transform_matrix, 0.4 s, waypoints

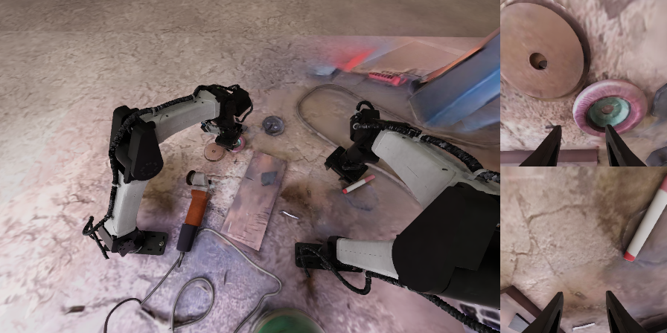R 262 -343 80, 4 -1 -100, -69 -72 -2, 47. L 379 33 38, 1 -1 -100, 95 -32 1, 49. Camera 22 -81 626, 41 5 -91, 7 -100 -3
right matrix: 0.718 -0.695 0.044 0.262 -0.695 -0.719 -0.011 -0.343 0.039 -0.022 -0.999 0.080; gripper: 0.047
left matrix: 0.318 0.948 0.006 0.379 0.948 -0.318 -0.011 0.033 -0.008 0.009 -1.000 0.038; gripper: 0.049

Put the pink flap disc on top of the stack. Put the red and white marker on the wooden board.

right matrix: 0.620 -0.780 0.086 0.269 -0.780 -0.625 -0.045 -0.402 0.089 -0.039 -0.995 0.077; gripper: 0.046
left matrix: 0.309 0.951 0.017 0.380 0.950 -0.308 -0.052 0.022 -0.044 0.032 -0.999 0.037; gripper: 0.048
